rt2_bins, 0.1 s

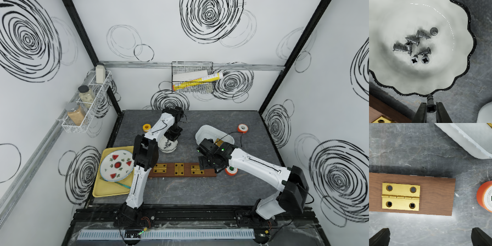R 233 -81 138, 30 2 -95, 8 -100 0, 89. L 413 123 92, 0 -1 -100, 78 -63 1, 12. Camera -122 74 900, 64 -2 -77, 0 -100 2

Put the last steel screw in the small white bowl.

0 129 133 120 127 131 127 0 132 132 123 128 129 128 226
